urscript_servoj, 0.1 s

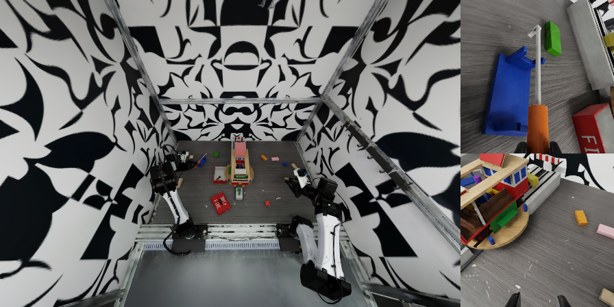R joints -22 33 40 -47 -47 -31, 214 -260 240, 75 48 -45, 53 -85 0, 25. L joints 24 123 73 -13 60 7, 454 339 57, 52 -72 -45, -27 -64 72, 15. Camera -116 79 904, 62 -1 -78, -1 -100 1
servoj([-0.3796, 0.5761, 0.6971, -0.8260, -0.8155, -0.5428]) # right
rq_move(185) # right
servoj([0.4132, 2.1472, 1.2658, -0.2215, 1.0535, 0.1291]) # left
rq_move(212) # left

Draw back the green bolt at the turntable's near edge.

rq_move(186) # right
servoj([0.4133, 2.1444, 1.2699, -0.2092, 1.0558, 0.1276]) # left
rq_move(255) # left
